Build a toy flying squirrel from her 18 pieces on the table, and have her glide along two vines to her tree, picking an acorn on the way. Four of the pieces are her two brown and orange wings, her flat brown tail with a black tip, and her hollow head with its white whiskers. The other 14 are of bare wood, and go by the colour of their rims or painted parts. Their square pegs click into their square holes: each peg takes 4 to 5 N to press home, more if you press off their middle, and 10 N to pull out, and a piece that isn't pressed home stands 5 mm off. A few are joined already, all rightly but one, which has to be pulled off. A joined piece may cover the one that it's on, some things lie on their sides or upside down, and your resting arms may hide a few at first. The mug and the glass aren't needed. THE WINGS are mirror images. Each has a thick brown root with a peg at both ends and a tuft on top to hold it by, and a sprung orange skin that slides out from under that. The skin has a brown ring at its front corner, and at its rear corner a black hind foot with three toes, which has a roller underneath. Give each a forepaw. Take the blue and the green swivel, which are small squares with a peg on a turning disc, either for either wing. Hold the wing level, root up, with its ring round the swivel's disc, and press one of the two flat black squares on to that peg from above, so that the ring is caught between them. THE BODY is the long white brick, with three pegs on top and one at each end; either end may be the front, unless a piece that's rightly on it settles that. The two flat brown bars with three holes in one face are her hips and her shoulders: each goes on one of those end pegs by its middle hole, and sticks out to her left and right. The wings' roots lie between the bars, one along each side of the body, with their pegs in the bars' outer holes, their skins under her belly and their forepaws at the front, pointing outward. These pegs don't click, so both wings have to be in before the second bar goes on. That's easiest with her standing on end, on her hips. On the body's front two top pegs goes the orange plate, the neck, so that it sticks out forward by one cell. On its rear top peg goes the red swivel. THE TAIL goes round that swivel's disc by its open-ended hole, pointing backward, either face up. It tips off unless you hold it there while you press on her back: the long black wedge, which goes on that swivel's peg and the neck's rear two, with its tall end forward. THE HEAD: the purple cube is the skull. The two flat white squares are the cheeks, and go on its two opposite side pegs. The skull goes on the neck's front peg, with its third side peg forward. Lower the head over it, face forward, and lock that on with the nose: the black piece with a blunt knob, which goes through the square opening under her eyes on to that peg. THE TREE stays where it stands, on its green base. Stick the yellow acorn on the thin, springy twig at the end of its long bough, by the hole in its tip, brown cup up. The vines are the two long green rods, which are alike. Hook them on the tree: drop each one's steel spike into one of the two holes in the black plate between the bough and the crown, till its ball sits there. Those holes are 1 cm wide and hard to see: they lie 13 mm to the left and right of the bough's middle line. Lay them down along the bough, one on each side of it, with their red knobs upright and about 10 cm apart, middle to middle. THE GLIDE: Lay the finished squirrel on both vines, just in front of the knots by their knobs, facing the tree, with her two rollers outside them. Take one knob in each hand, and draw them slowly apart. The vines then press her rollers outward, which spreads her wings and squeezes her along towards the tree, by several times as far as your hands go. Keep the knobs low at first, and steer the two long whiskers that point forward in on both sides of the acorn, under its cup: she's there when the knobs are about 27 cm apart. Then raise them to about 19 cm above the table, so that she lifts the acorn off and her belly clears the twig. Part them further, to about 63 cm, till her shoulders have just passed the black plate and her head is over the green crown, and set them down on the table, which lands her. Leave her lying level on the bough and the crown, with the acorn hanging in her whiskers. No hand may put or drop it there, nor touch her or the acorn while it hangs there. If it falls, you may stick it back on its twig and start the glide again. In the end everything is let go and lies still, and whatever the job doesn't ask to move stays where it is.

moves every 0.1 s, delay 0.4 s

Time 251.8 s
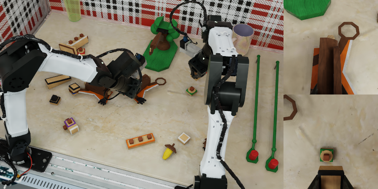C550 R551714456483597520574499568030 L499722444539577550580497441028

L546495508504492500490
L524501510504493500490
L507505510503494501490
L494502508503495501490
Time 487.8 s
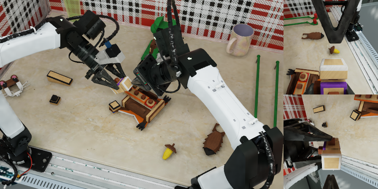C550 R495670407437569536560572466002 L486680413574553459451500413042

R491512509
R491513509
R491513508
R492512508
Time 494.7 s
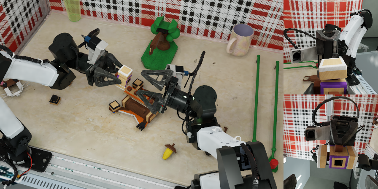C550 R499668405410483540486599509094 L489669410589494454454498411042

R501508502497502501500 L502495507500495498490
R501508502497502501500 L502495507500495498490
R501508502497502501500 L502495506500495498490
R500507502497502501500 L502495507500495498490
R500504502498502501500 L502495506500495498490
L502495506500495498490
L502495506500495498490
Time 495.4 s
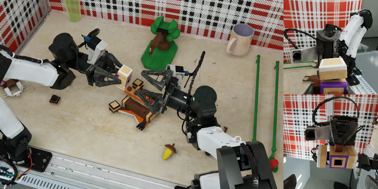C550 R499669405410483540486599509094 L489669410589494454454498411042

L502495506500495498490
L502495506500495498490
L502495505500496498490
L501496504500497498490
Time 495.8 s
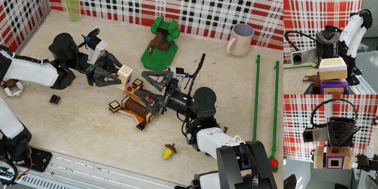C550 R499670406410484542486599508094 L489669410589494454454498411042

L500498503
L500498502
hold
hold
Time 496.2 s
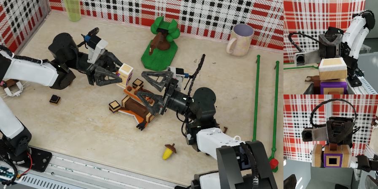C550 R499670406411484542485599507094 L489668411590493457456498410042

hold
R496500501 L500500500500500500490
R493500503500501500500 L500502499500501501490
R485500506499502501500 L500502499
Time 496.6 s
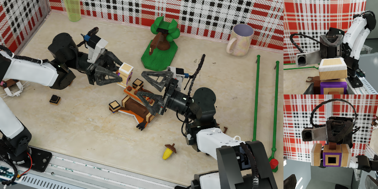C550 R499670406411483542485599507094 L490668412590492457457499410042

R482499510500503501500 L499502499
R486497511501504500500 L499502499
R489492513503505500500 L500502499
R491487513505505500500 L500502499
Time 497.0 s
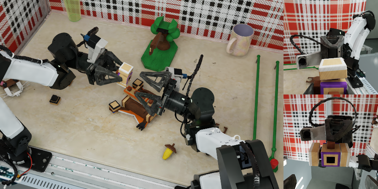C550 R498670405410484541485599506094 L490667412590492457457499410042

R489488512504503500500 L500502499
R493491511503503500500 L499502499
R494491509503503500500 L499502499
R492491508503502499500 L500502498
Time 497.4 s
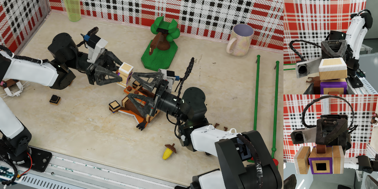C550 R492672407411484543484599503094 L490667412590492457457499410042

R490490509503501499500 L500502497
R490491508503500499500 L501503496
R490492507 L502504495499503502490
R490493506 L503506493499504502490
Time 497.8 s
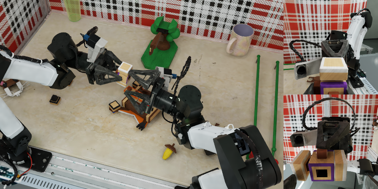C550 R490671409412484545484599504094 L489667412591492458458499409042

R490493505 L503506492499504502490
R491494504 L504506491498504503490
R491495503 L504508491498505503490
R491496503 L504508490498505503490
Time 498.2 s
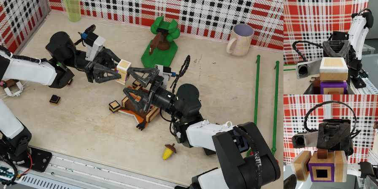C550 R490670410413482546483598506094 L488666414591491460460501408042

R491496503 L504508490498505504490
R491497503500498498500 L504509490498505504490
R491497503500498498500 L504509490498505504490
R491497503500498498500 L504509490498505504490
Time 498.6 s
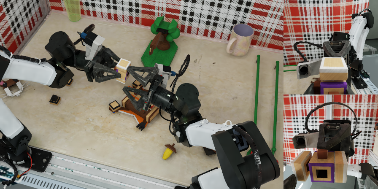C550 R489670411413482547483598507094 L488666414591490461461502408042

R495498501 L504505495499503502490
R499499499500498499500 L505501499500500500490
R503499498 L505501499
R507499498501498498500 L505501498
R508499497501497498500 L505502498
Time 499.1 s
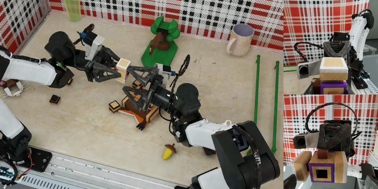C550 R489670411414481547483598507094 L488666414592490461461502408042

R506497498501496497500 L504502498
R504496499501494496500 L503502500
R503494501501493495500 L502502501
R502490501502494496500 L502502501
R501488501503494496500 L502502501
R500490501503494496500 L502502501
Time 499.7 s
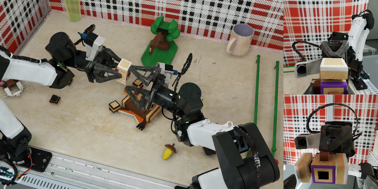C550 R491669411413482545484598507094 L489665413591490461461502408042

R501491501502495497500 L502502501
R500492500503497498500 L502502501
R500495500502498498500 L502502501
R500495501502498498500 L502502501
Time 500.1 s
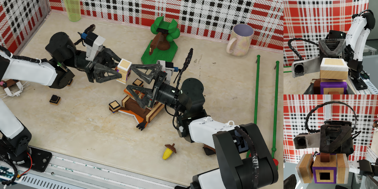C550 R492669411410485542486599506094 L489665413591490461461502408042

R500495501502498498500 L502501501
R501494501502499498500
R501494501503499499500
R501493502503499499500
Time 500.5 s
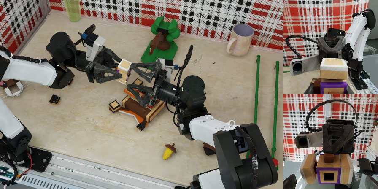C550 R492668411409485540487599506094 L489666413591490461461502408042

R501493501503499499500
R501493501503499499500
R501493502503499499500
R501493502503499499500 L500498501
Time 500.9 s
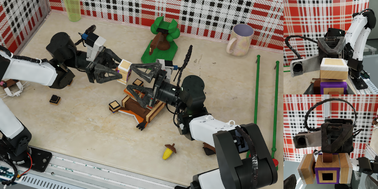C550 R492668411409486539487599505094 L489666413591490461461502408042

R501493501503499499500 L500498500
R501492502503499499500 L500498500
R501492502503499499500 L500498500
R501492502503499499500 L500498501
R501493502503500499500 L500498500
R501492502503500499500 L500498500
R501494501503500499500 L500498500
R501496501 L500498500
R501495501 L500498500
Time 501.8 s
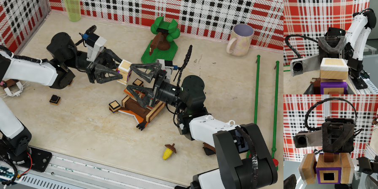C550 R492668411409486539487599505094 L490666413591491461461501408042

R501495501 L500498500
R501495501 L500498500
R501495501
R501495501
R501496501
R501497500
hold
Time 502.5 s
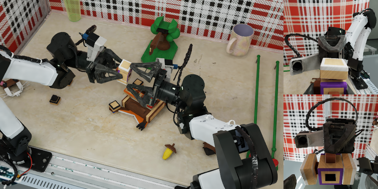C550 R492668411409486539487599506094 L490666413591490461461501408042

hold
R500498500
R499497500
R497495502
